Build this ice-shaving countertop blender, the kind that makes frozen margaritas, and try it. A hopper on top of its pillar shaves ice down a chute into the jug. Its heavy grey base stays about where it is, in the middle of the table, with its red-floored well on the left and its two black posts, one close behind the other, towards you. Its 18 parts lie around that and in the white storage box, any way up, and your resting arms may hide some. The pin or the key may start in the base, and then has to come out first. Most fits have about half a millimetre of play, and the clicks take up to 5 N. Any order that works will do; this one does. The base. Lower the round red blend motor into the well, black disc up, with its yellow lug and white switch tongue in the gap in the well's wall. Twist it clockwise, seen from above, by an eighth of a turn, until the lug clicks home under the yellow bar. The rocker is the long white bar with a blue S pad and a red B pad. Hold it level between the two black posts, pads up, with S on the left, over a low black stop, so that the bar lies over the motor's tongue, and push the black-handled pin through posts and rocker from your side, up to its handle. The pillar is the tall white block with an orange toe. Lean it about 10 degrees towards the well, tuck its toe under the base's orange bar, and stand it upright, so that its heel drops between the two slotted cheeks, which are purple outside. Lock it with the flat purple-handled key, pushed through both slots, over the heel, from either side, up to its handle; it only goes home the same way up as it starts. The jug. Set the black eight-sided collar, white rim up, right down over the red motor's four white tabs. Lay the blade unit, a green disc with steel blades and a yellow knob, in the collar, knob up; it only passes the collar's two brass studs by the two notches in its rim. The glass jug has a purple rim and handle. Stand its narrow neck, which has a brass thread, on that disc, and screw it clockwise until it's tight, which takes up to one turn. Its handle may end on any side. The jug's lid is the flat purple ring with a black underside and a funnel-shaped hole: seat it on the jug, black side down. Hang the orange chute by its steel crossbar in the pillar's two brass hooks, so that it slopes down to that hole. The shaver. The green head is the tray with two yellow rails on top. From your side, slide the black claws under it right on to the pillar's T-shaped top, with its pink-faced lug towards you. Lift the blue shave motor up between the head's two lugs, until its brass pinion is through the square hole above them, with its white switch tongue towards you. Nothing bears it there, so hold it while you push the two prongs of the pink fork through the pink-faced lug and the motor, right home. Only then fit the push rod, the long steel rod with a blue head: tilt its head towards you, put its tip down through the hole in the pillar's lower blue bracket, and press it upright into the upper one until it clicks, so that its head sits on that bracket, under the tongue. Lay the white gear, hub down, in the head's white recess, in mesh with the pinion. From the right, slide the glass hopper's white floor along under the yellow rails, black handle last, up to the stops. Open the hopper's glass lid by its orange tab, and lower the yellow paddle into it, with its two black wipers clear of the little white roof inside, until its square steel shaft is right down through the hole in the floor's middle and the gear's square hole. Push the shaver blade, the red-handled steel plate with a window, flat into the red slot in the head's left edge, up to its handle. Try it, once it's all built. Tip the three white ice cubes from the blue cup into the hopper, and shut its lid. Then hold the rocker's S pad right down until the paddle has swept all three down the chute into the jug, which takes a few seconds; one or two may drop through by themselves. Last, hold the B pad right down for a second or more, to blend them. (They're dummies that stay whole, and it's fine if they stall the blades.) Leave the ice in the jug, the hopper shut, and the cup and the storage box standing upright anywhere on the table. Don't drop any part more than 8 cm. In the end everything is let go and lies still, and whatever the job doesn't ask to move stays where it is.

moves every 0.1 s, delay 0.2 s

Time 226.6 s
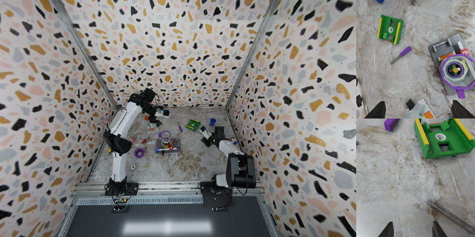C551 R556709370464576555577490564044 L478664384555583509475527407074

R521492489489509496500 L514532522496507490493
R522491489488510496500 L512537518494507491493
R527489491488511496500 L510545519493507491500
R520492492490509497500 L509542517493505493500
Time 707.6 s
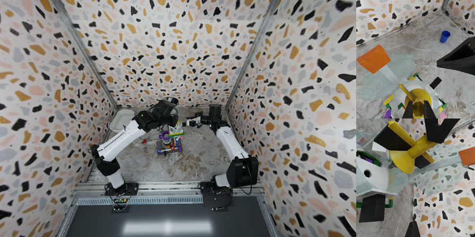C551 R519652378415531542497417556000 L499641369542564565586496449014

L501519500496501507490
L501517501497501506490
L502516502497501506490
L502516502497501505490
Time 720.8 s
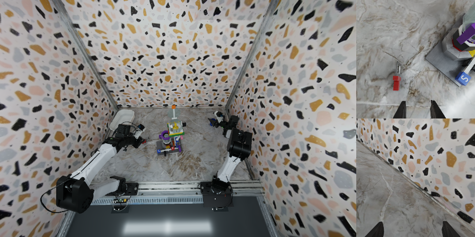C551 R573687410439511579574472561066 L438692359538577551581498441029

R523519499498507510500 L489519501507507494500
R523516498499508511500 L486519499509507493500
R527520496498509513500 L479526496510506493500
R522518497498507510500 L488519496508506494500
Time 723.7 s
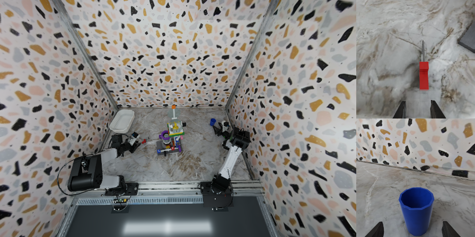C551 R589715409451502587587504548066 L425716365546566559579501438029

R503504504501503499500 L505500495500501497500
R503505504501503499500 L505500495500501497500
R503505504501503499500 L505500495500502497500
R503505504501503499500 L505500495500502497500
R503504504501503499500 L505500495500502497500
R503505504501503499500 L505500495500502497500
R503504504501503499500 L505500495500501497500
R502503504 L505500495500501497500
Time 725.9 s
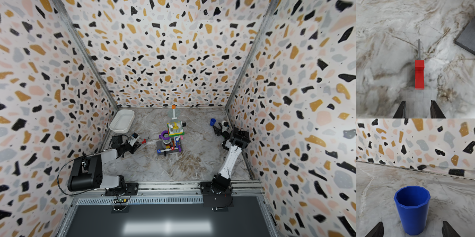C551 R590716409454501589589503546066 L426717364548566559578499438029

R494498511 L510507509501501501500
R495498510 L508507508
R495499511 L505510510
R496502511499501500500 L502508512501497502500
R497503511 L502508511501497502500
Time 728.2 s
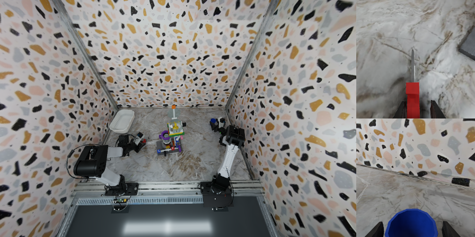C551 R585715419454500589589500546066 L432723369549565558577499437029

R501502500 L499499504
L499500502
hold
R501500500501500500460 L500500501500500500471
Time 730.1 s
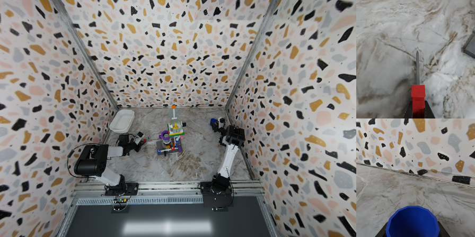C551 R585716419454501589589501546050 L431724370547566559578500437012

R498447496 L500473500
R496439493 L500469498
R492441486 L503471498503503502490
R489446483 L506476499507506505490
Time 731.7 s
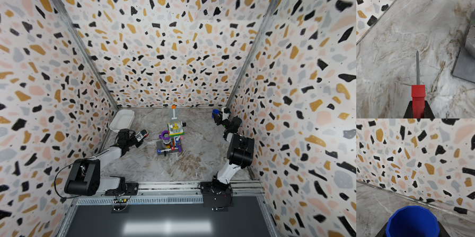C551 R576670405455500589589500545049 L440702373550554567559535427012

R476497468 L508485500517507509490
R474493467 L509482500518507509490
R474490466 L508481500519507510490
R476492468 L508483499517507509490
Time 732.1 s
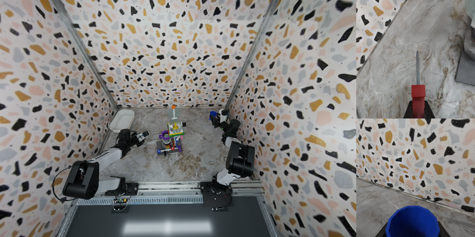C551 R569668397454501589589501546049 L443698373552549570550549429012

R476491467 L508482499518507509490
R476493467499502500490 L509481499519507509490
R478497469 L508483498518506509490
R477497468 L508481498519506509490
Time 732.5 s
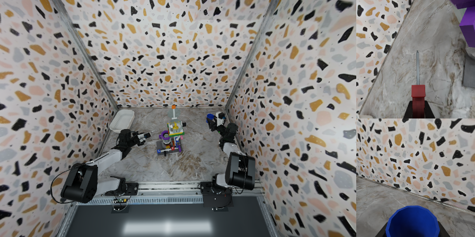C551 R561665388454501589589500546049 L446693373554543573540563434012

R478499467 L508480497520505509490
R480502470497502500490 L508482497518505508490
R480501469498502500490 L508481496519505508490
R479501468498503500490 L508479496520505509490
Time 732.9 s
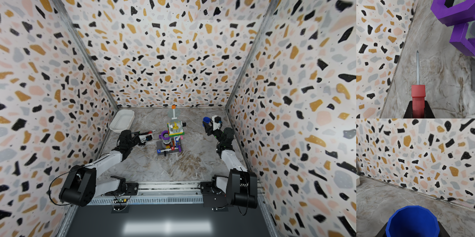C551 R552663378453501588588499547049 L449688372556536575530575442012

R482505471497503500490 L507481496519504508490
R482504470497503500490 L508480495520504508490
R483505470496504500490 L507480494521504508490
R484508472496503500490 L507482494519503507490
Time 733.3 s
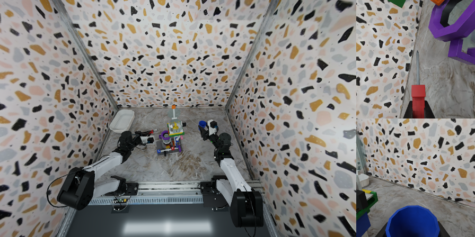C551 R543660368452500588588498548049 L453683371558528576521585453012

R484507471496504500490 L507481494520503507490
R485508472495506500490 L507480493521503507490
R486509475495505500490 L506483493520503506490
R489509475496507500490 L505484492521502506490
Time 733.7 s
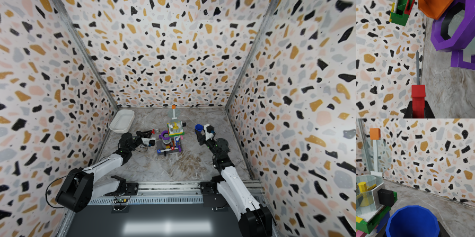C551 R535658358451499587587498549049 L456680369560520577513593466012

R489508474496508500490 L506485490522502507490
R490506476497507500490 L506487491520502506490
R492503476498509500490 L511487494518501505490
R494501477498511500490 L516487497517500503490
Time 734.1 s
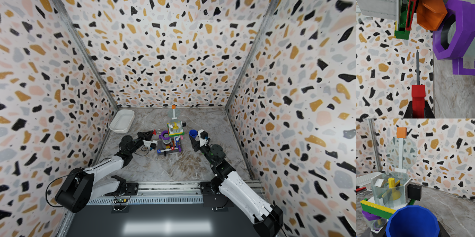C551 R525658348448501585585499552049 L459677366563512577505598481012

R495497478500509501490 L517491498513500503490
R497491480501510502490 L515494502510498502490
R498488485501512503490 L513493504507497500490
R495487484501509503490 L512493506506497499490
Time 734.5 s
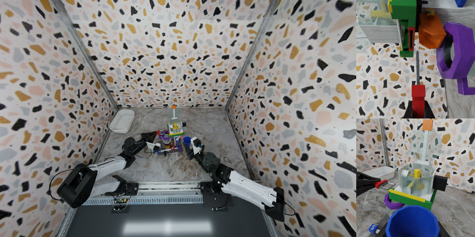C551 R517661338448505585585497552049 L466675364566505575501600492012

R495487493501509505490 L506490506505496499490
R497485501502509507490 L501487506506496498490
R496484504502507508490 L498487504505497498490
R495483502501504508490 L498489503505498498490
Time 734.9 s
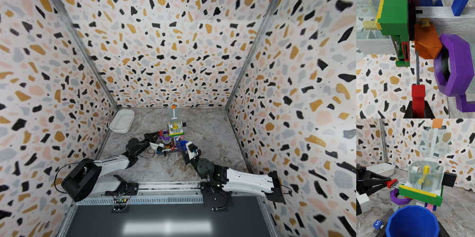C551 R511662333451507587587493549049 L470677365566505575499600494012

R497481500501503509490 L499491503504498499490
R497480499501502509490 L499491503504498499490
R497483499502501508490 L499491503504498499490
R496485500501501507490 L499492502504499499490
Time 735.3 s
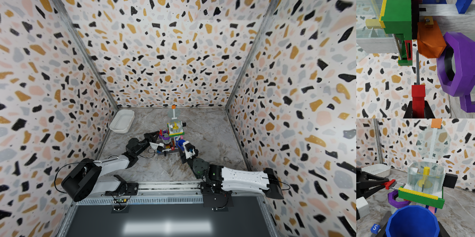C551 R509661334455507589589493545049 L470676365565504576499600495012

R495486499501501507490 L499492502504499499490
R495485499501500507490 L499492502503499499490
R498485499501500507490 L499492502503499498490
R502485499501501507490 L499492502503499498490
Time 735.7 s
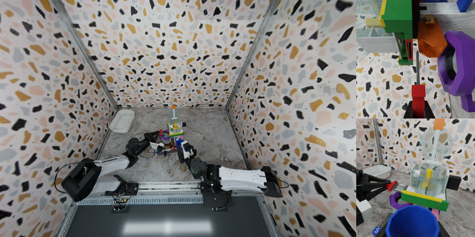C551 R506661334456506589589494545049 L470676365565504576499600495012

R503485499501501507490 L499492502503499498490
R503484499501500507490 L499492502503499498490
R503485499501500507490 L499492502503499498490
R503486499501500507490 L500493501503499499490
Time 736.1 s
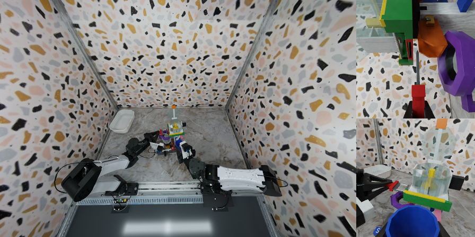C551 R505662334456507590589493544049 L470676365565504576499600495012

R503486499501500506490 L499495501
R503487499501500506490 L499498501
R503487499501500506490
R503487499501500506490
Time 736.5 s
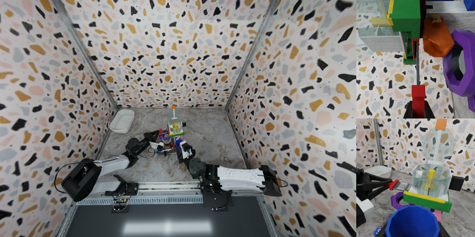C551 R505661334456506590589494544049 L469674365564502577501600497012

R503487499501500506490
R503488499501500505490
R503488499501500505490
R503488499501500505490
R503488499501500505490
R503488499501500505490
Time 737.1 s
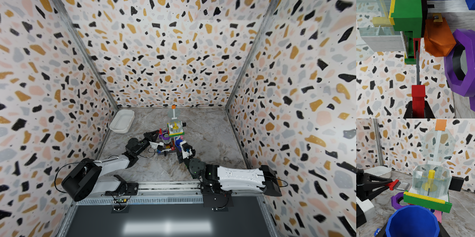C551 R505661334456506590590494544049 L469674365564501577501600498012

R503489499501500505490
R503490499501500504490
R502494499
R500497499
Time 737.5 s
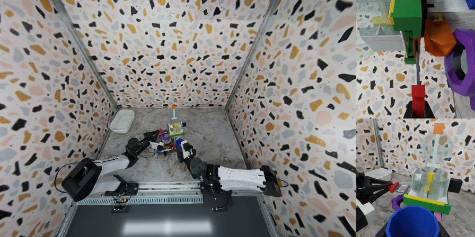C551 R505659334456504590590497544049 L469674365564501577500600498012

R500498500
hold
L501500500500502499490
L501500500501503499490
L503499499501503499490
L504498498
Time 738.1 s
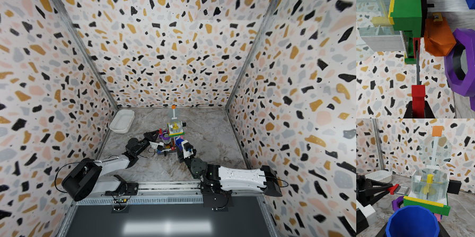C551 R506658334456503590590498544049 L469674366564501577500600499012

L504498498
L504499499
L503499499
L503498499
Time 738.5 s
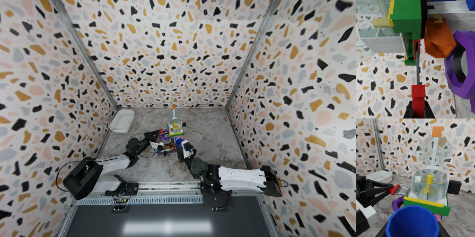C551 R506658334456503590590498544049 L470674366565500576501600499012

L502497499
L502497499
L503497499
L503497499
L502497499
L502497499
L502497499
L502497499
L502497499
L502497499
L502498499
L502498499
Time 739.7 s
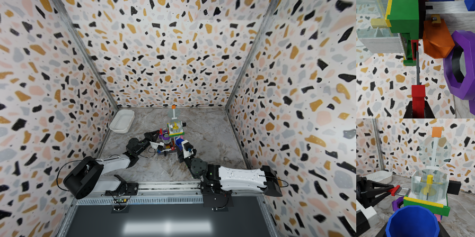C551 R506658334456503590590498544049 L470674366565500576501600499012

L501498499
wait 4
L502499499
L502499498500501500490
L502499498
L501499499
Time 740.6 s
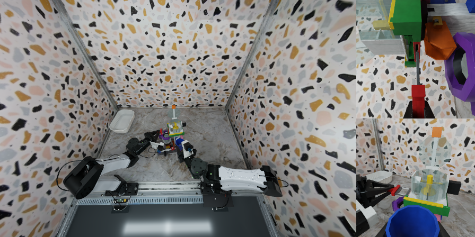C551 R506658334456503590590498544049 L471674366566500576501600499012

hold
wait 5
L501500500
L502500500
L502500501
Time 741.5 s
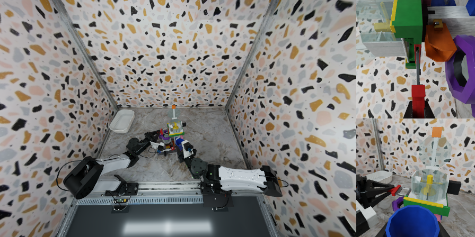C551 R506658334456503590590498544049 L471673365566500575501600499012

L502501501
L502502502
L502502502
L503502503
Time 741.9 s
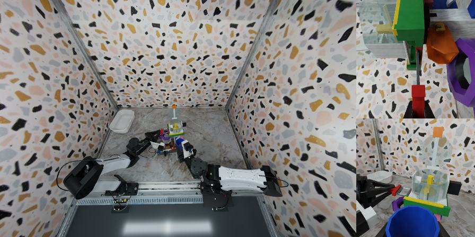C551 R506658334456503590590498544049 L472673365567499575501600500012

L503502503
L504503504
L504503504
L506503504
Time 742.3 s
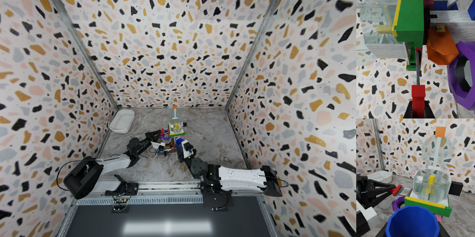C551 R506658334456503590590498544049 L473673365567500575501600500012

L506502504
L507501504
L507501504
L507501504
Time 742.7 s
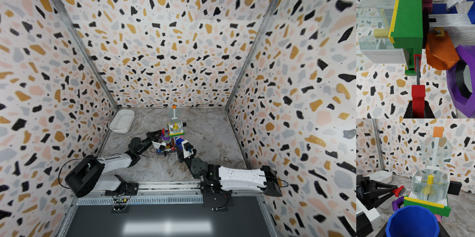C551 R506658334456503590590498544049 L474673365567500574501600499012

L507501504
L507501504
L507501504
L507501504
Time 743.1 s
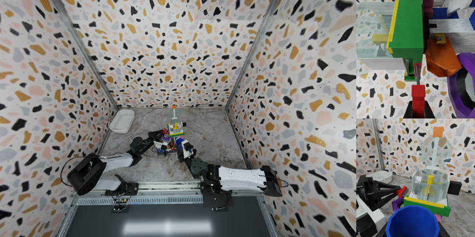C551 R506658334456503590590498544049 L477673366567501574500600499012

L506501504
L505501504
L505501504
L505501504
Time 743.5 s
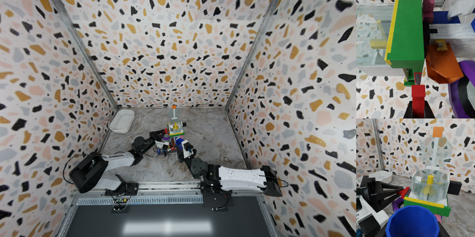C551 R506658334456503590590498544049 L479673366567501574500600499012

L505501503
L504501503
L504501503
L503501503
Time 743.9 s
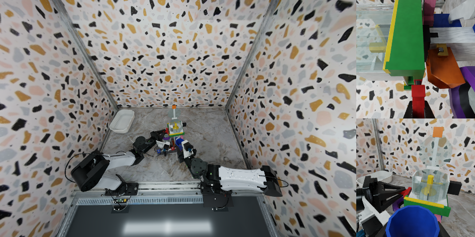C551 R506658334456503590590498544049 L481673367567501575500600499012

L504501503
L503501503
L502501503
L501501503
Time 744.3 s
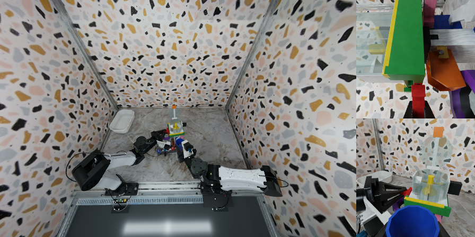C551 R506658334456503590590498544049 L481673367567501575500600499012

L501501502
L501501502
L501501502
L501501502
L501501502
L501501502
L500500500
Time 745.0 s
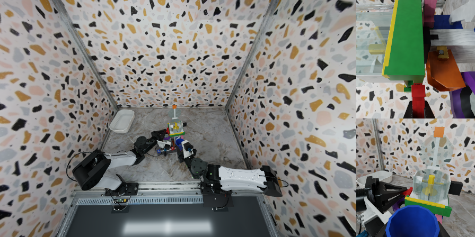C551 R506658334456503590590498544049 L482673367566501575500600499012

hold
L499500499
hold
L498500498
L497500497
L496500497
L495500496
L495500496
L495500496
L495500496500500500526
L495500496500500500526
L495501496500500500520
L496503497
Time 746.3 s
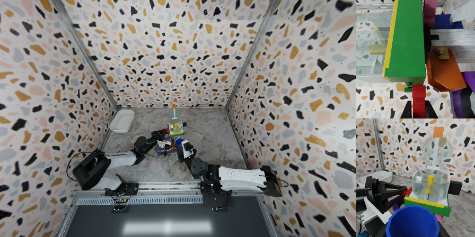C551 R506658334456503590590498544049 L482673367566500575501600499026

L496505497
L496505497
L496505497
L496505497
L496505497
L496505497
L496505497
L496505497
L496505497
L497504498
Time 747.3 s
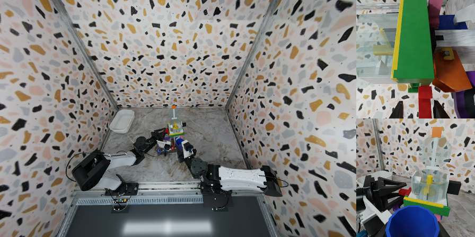C551 R506658334456503590590498544049 L481672367566499575501600500035

L498503499
L498502500
L498502500
L498502500
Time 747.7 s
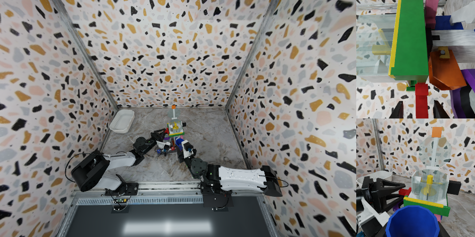C551 R506658334456503590590498544049 L481673366566500575501600500035

L499502500
L499502500
L499502500
L499502500
L499502500
L499502500
L498502501
L498502501
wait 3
L494501494
L489501488
L484500483
L483501482
L481504480
L479507479497500502500
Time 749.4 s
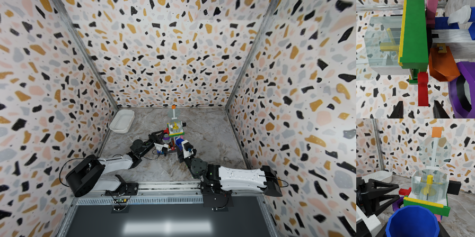C551 R506658334456503590590498544049 L477672361567498574502600501035

L483499484497501502495
L488490491497503502495
L500483504496506503490
L509478514495508503493
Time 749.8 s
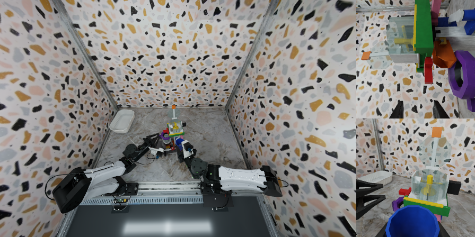C551 R506658333456503590590498544049 L471669354567495574504600503033

L516474518496509503500
L517475520496511503492
L516478522495512503492
L515477524495513503495
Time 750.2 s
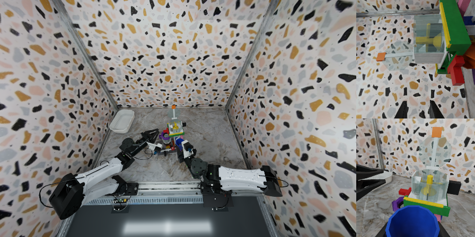C551 R506658333456503590590498544049 L472658358572494570504600504025

R500488500 L515470529495517502493
R500474500 L514465534495521502493
R495473506 L508468535495522502491
R489482513 L505475530495522502494
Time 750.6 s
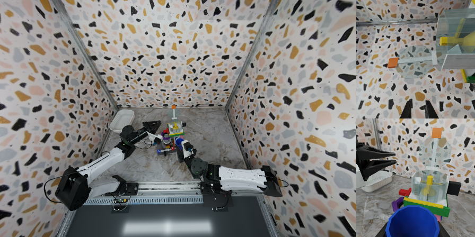C551 R506656334456503590590498544049 L475646367579495561503600504016

R488498514499500497490 L504489517494519503500
R481505518499499496490 L502494513494517502492
R477502521 L499496512494515502492
R476494525 L499499511494510502500
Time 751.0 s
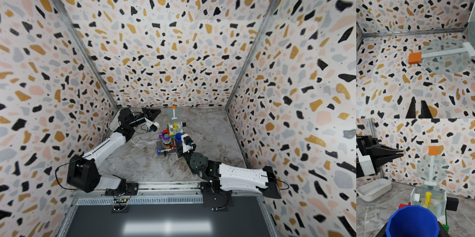C551 R504649337458502591591500542049 L475635378588495547503600504004

R476489522501498503490 L500504507494507501500
R480489517502498504490 L503508502494504501500
R483491513502498504490 L502508504494502501500
R486492512501499503490 L501508506495501501500
